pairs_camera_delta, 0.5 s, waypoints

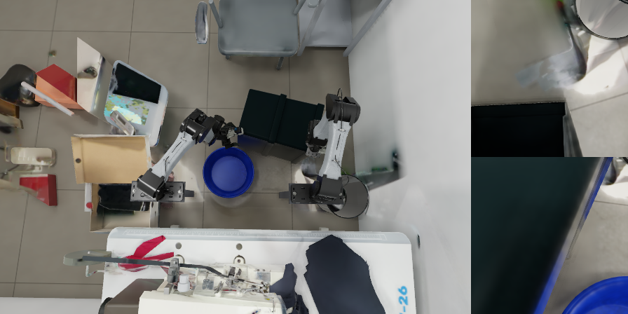R 9 -113 1384, 77 4 64, 12 97 -20, 89. L 431 -33 1303, 42 21 88, -31 95 -7, 0. Camera 1705, 0 -16 -99

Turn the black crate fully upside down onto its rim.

R: position x=+28 y=-7 z=-29 rotation rx=+2.0 ry=+3.5 rz=+2.4 grip=+1 | L: position x=+2 y=+8 z=+1 rotation rx=+0.1 ry=-3.9 rz=-1.5
